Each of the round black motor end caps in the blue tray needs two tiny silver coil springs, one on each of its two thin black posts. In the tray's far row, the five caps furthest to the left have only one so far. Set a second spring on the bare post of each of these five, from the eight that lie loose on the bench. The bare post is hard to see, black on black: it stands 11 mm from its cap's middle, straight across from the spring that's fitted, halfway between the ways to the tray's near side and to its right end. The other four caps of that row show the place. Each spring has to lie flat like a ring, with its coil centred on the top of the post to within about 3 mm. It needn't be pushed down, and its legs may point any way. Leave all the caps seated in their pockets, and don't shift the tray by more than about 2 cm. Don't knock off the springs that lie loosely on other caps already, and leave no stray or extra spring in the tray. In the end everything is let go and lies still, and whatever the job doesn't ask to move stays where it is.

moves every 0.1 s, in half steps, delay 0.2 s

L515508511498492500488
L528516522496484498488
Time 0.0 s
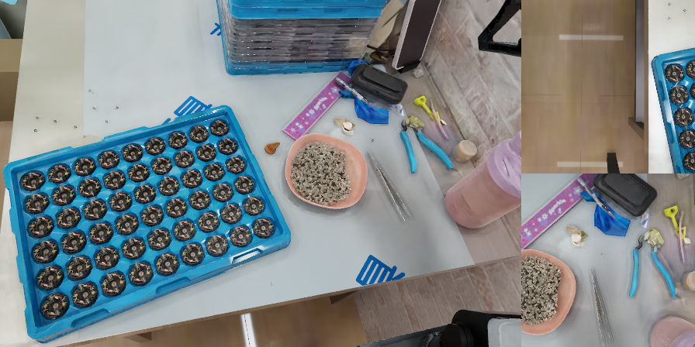C561 R574559325490587548598501520095 L400561285491589545597498523094

L547528534496480498482
L550534542496474498488
L540530541498472498494
L536530545498468500488
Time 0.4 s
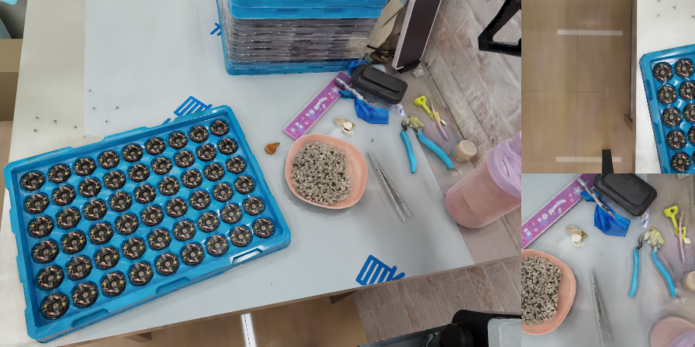C561 R574559325490587548598501520095 L407565289492590543597498524075

L538530547500466500488
L544532546500468502493
L546534548500470500487
L544532548500468502488
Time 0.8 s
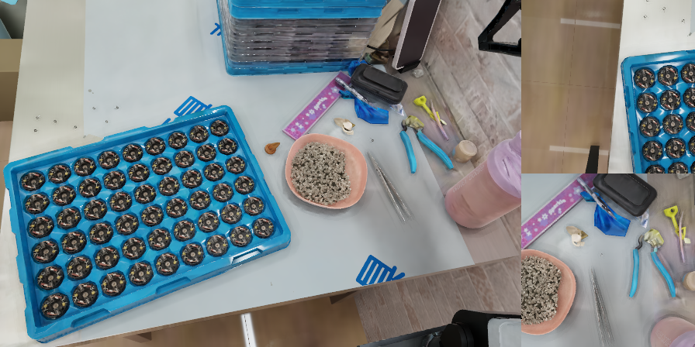C561 R574559325490587548598501520095 L416570295488591539595498532060

L542532548500468502494
L546530548500470502488
L549524550502470502488
L547518550504470502493
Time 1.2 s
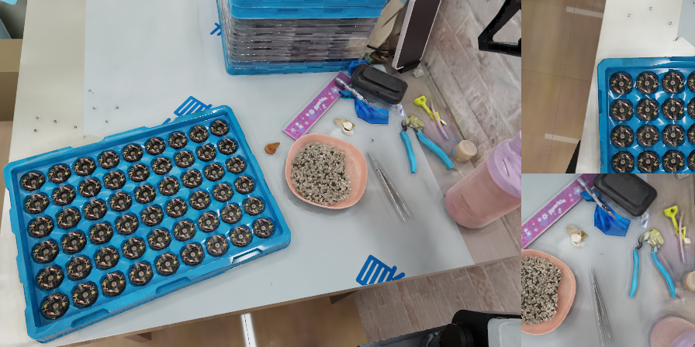C561 R574559325490587548598501520095 L426578302485593534592500540046

L542514546506472501487
L534510539504474502488
L525506532504476502494
L518502526504478502500
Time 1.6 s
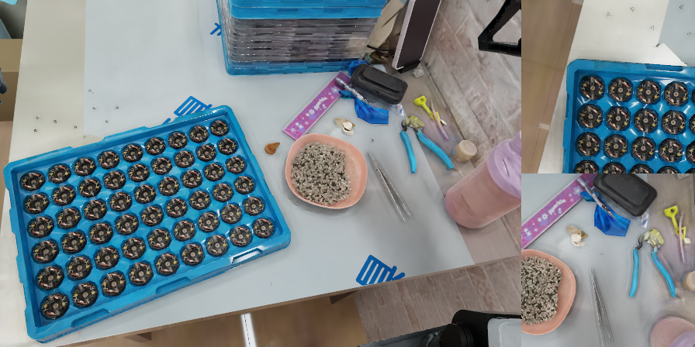C561 R574559325490587548598501520095 L435583309482593531587501549028

L514502517502482504500
L505500510500486504500
L503498506500488504488
L500498504498486504488
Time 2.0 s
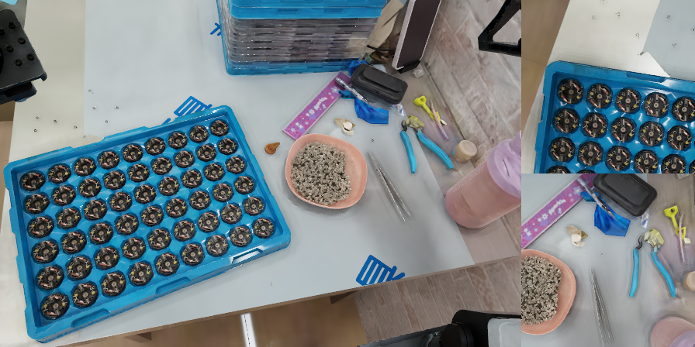C561 R574559325490587548598501520095 L440585314480593530583500555025

L505500506496486504493
L507502505496486504500
L504506504494486505500
L500502498495488507500
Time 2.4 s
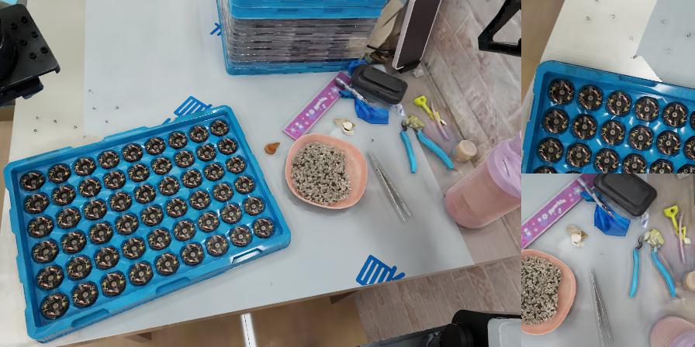C561 R574559325490587548598501520095 L442586316480593530581499559014

L496498496497490506500
L493496493497494506500
L491496493499496506500
L491496493499496506500
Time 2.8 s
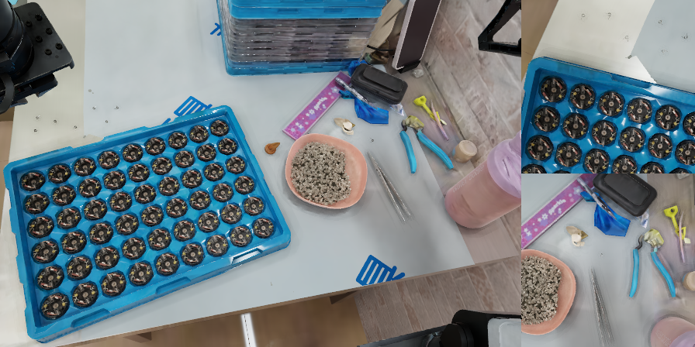C561 R574559325490587548598501520095 L444587317479594528578499562013

L491496493499496506500
L493496493499496506500
L496496496
L496498498
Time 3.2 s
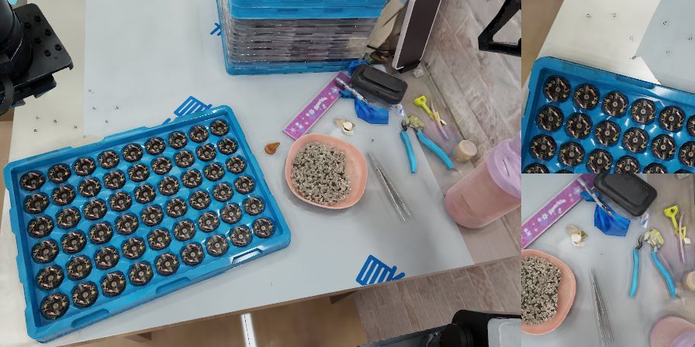C561 R574559325490587548598501520095 L443587317477593528578500563013

hold
hold
hold
hold
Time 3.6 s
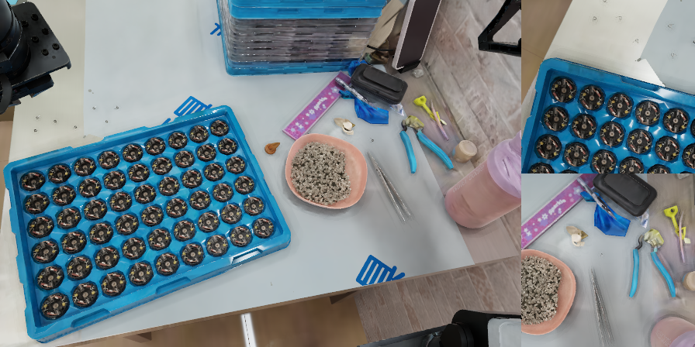C561 R574559325490587548598501520095 L442586316476593527577501564013

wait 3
L503508508494516499500
L503516516490532499500
L508526527486548497500
L507530537486556495500
L511536551485560493500
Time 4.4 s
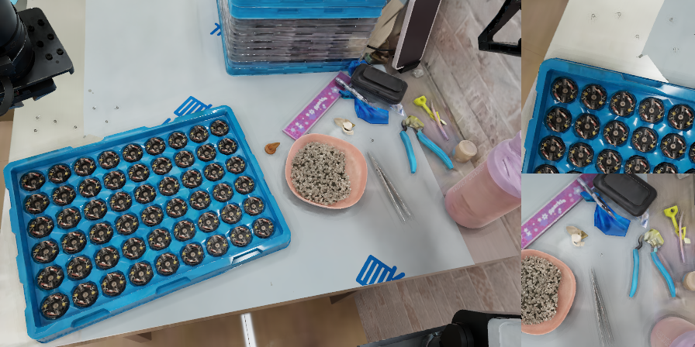C561 R574559325490587548598501520095 L443588317476594525581505558013

L515540559487562491500
L518548565487564491500
L518554565487564491500
L518556567489564491500
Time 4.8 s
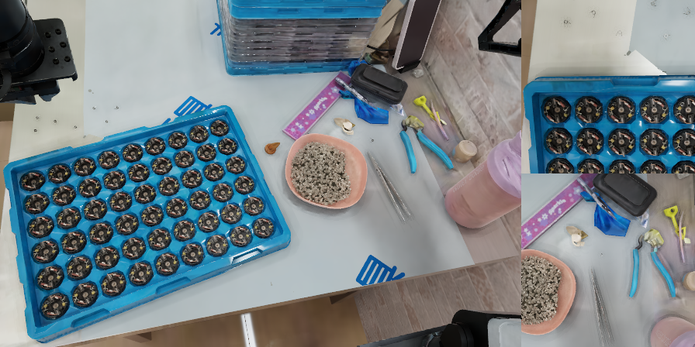C561 R574559325490587548598501520095 L442595323483596520593509536013

L518558565489564489500
L518558563489564489500
L517560559489564489500
L517564553489564491500
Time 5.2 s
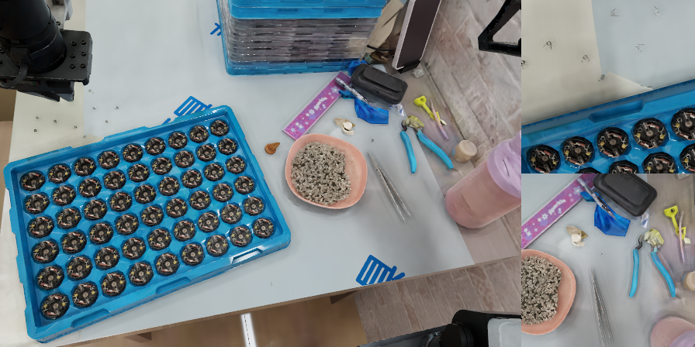C561 R574559325490587548598501520095 L444606332490598515599509508013

L514562543491560491500
L512542527493546491500
L510536521495544490500
L510528521497542490500
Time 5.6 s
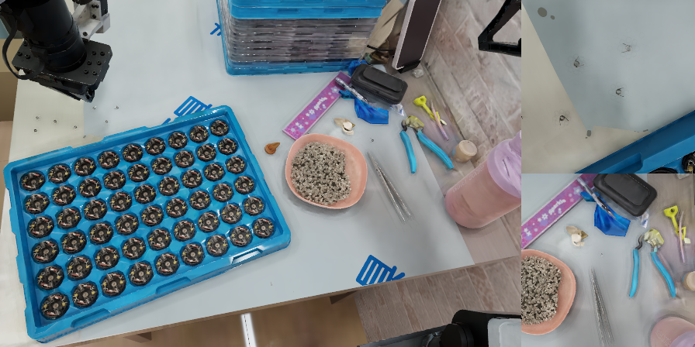C561 R574559325490587548598501520095 L445618341495599510598507481013

L510530519497542490500
L507532513495530490500
L507530509495520492500
L507522507495512492500
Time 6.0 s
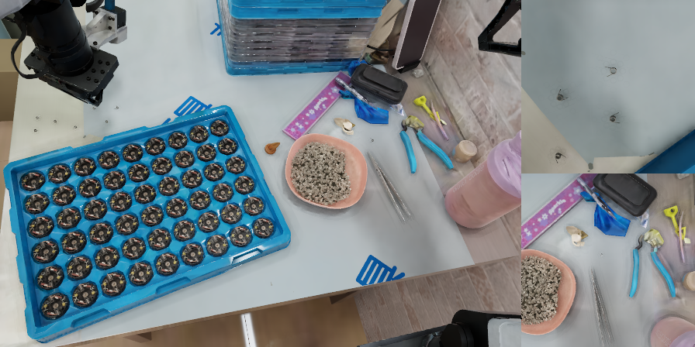C561 R574559325490587548598501520095 L445623344498600508593505463013

L507518507497508492500
L507510505497506492500
L506512501497504492500
L506514503497504492500
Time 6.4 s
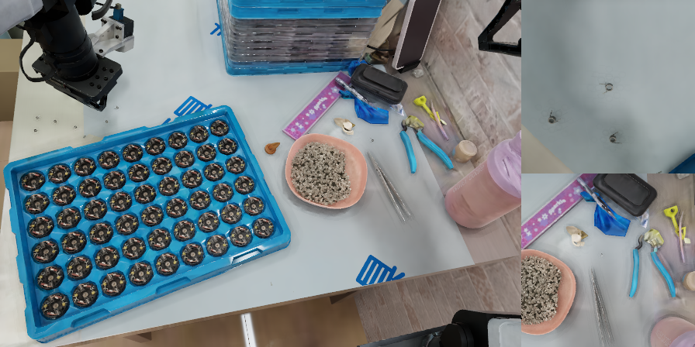C561 R574559325490587548598501520095 L446627345499600506591504459013

L506516501495504492500
L506516501497502492500
L506510501497502492500
L506504499497502492500
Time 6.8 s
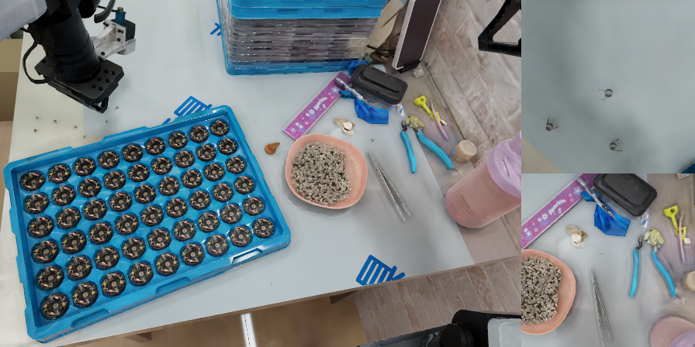C561 R574559325490587548598501520095 L446629345499600505591504458013

L506502499499502492500
L506502499499502492500
L506502499499502492500
L504502500499502492500
hold
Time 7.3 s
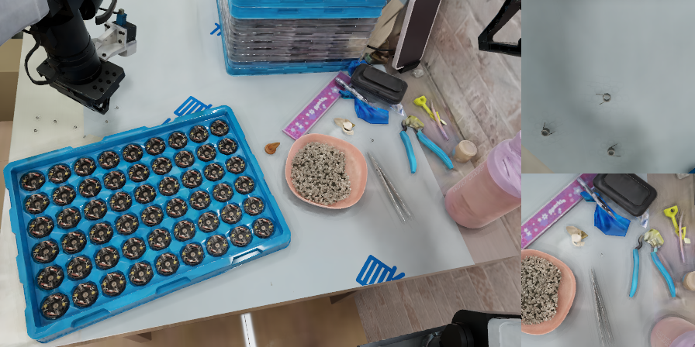C561 R574559325490587548598501520095 L446629345499600505591503458013

hold
hold
hold
hold
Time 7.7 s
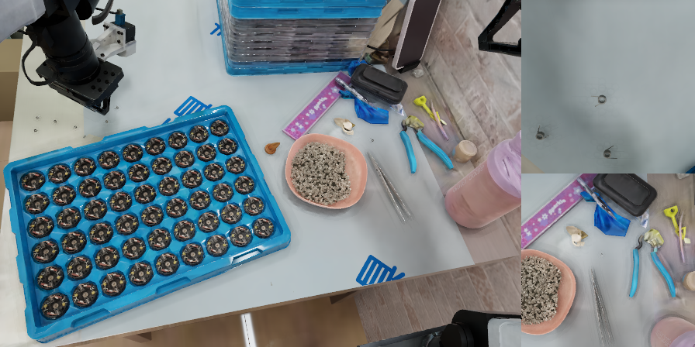C561 R574559325490587548598501520095 L446630345502600504591500458013

hold
hold
L498510502
L496522504
L496520504
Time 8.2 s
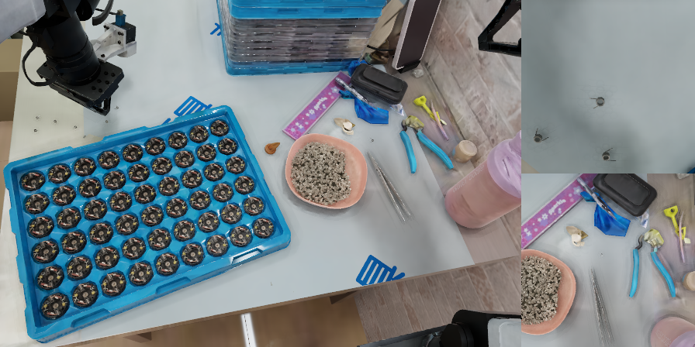C561 R574559325490587548598501520095 L446630345503600504591499458013

L497520508
L497522508
L496524504
L496526502
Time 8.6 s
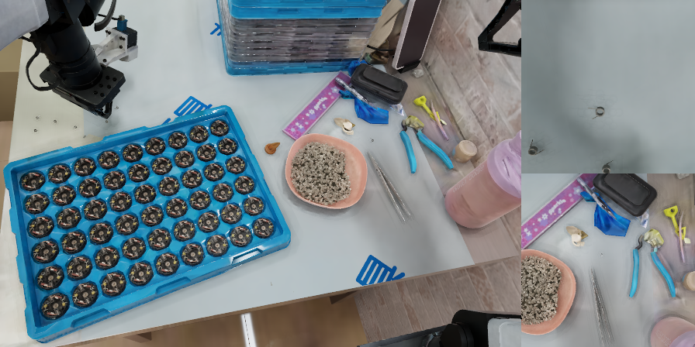C561 R574559325490587548598501520095 L446633345503600505590499457013

L496524504
L498522504
L498522502
L498524500
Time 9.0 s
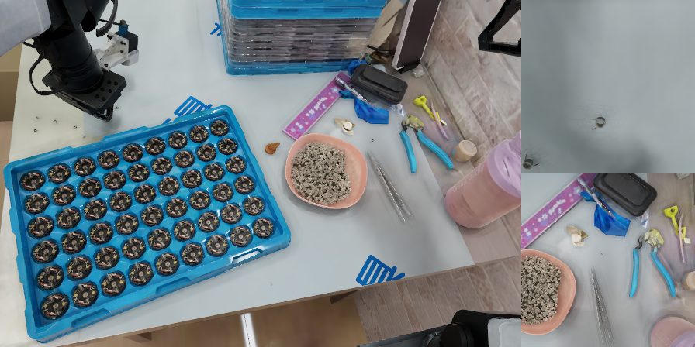C561 R574559325490587548598501520095 L446635345503600505590499457013

L496524502
L496522500
L498518500
L496518498
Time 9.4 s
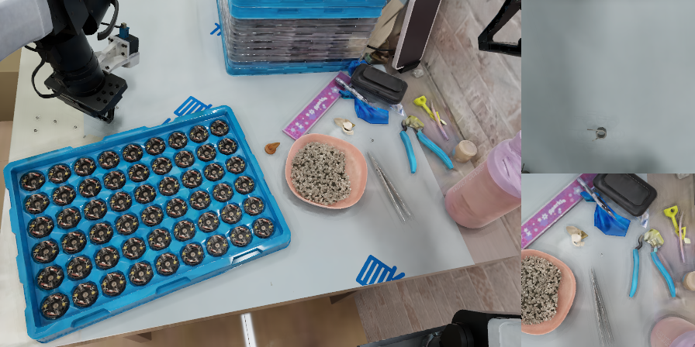C561 R574559325490587548598501520095 L446637345503600505590500457013

L496516498
L496516496
L496516496
L498514496
L498510498
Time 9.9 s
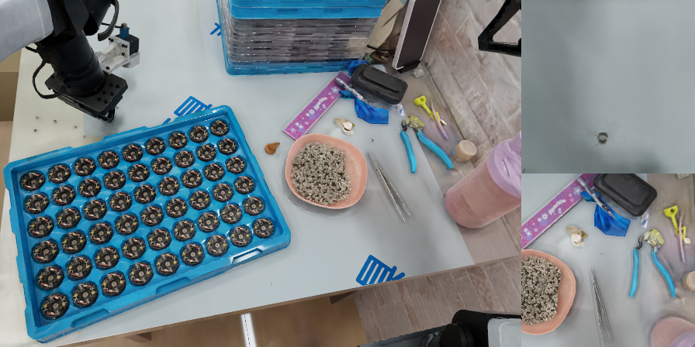C561 R574559325490587548598501520095 L446637346503600505590500457013

L500504500
hold
hold
L500502502500500502491
L500502502500500502491
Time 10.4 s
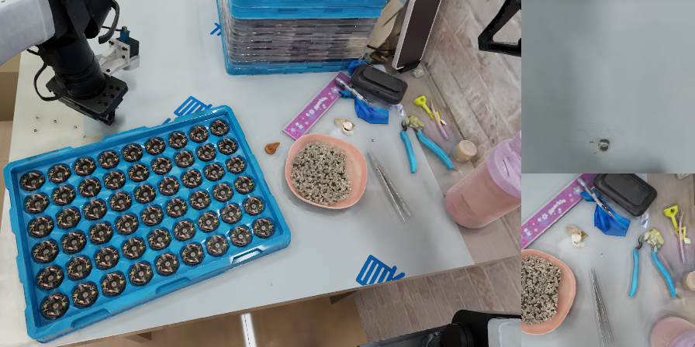C561 R574559325490587548598501520095 L446638345503600505591499457013

hold
hold
hold
hold
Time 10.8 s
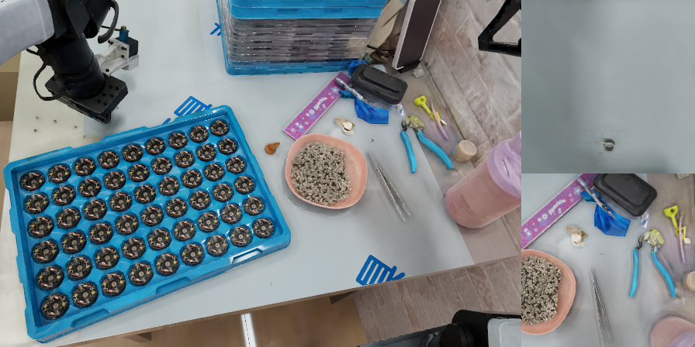C561 R574559325490587548598501520095 L446638346502600505591500458003

L502486500502500500500
L500470500504500500500
L504444496508502499500
L509416493512504499500
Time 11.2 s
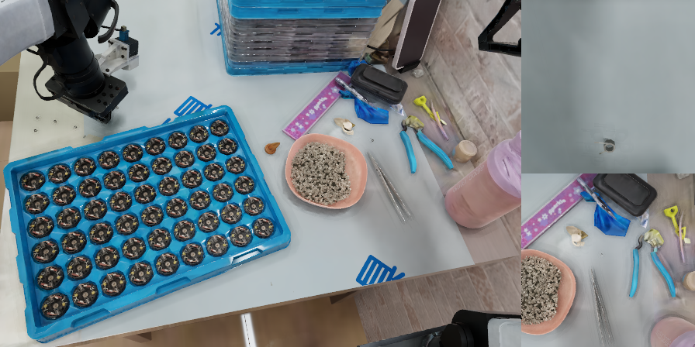C561 R574559325490587548598501520095 L446638346502600505591500458003

L528394471508514499500
L544374456506522499500
L561384440504528500500
L564410432500528500500
L554438433498524500500
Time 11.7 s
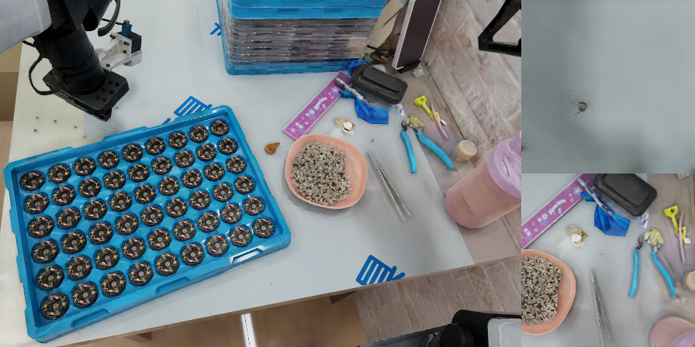C561 R574559325490587548598501520095 L449631343503600505588500453003

L539460444500522500500
L530468457504518498500
L526466472508516497500
L523458486514514495500
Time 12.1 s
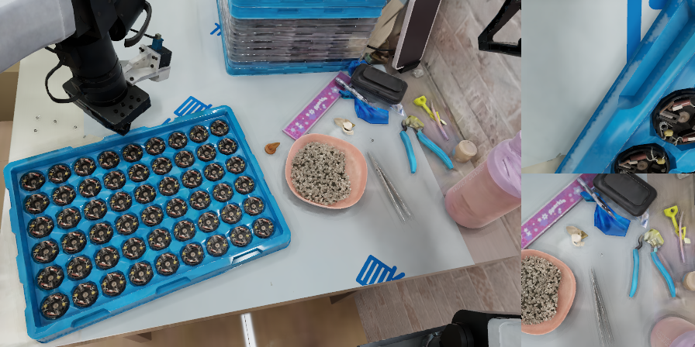C561 R574559325490587548598501520095 L458628332501600499581498442003

L522454494516512495500
L520458496514510495500
L518462500514508495500
L514466501514508495500
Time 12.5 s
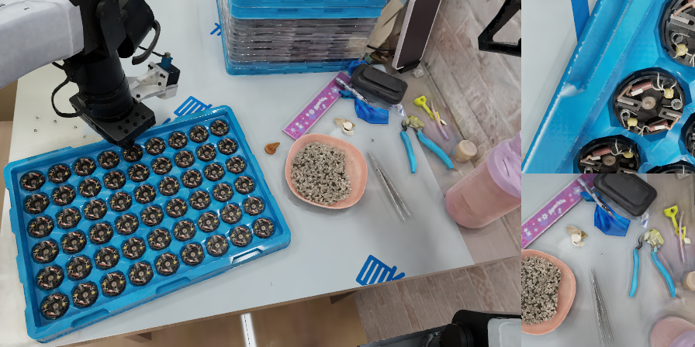C561 R574559325490587548598501520095 L460630328501600497578498437003

L512468499512506495500
L512464501514506495500
L512456505514506495500
L510452503514504495500
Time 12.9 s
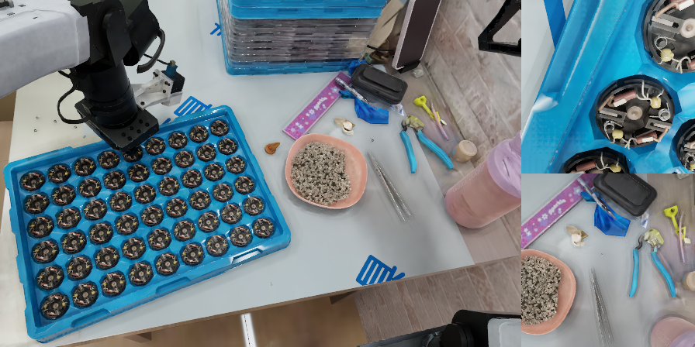C561 R574559325490587548598501520095 L461633327501600497576498435003

L510450505514504495500
L508450505514502495500
L508450503512502495500
L508450503512502495500
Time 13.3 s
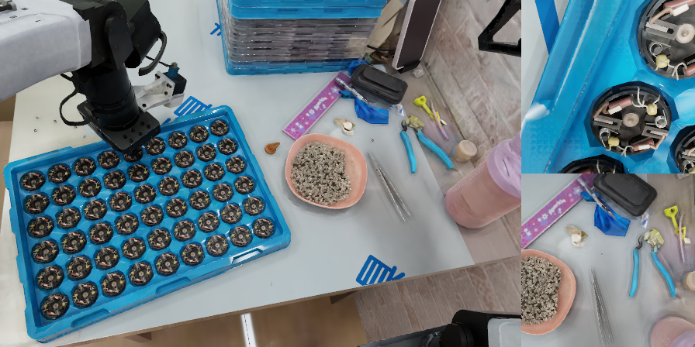C561 R574559325490587548598501520095 L462633327501600498576498435003

L506454503512502495500
L506466501508502495500
L502486500
hold
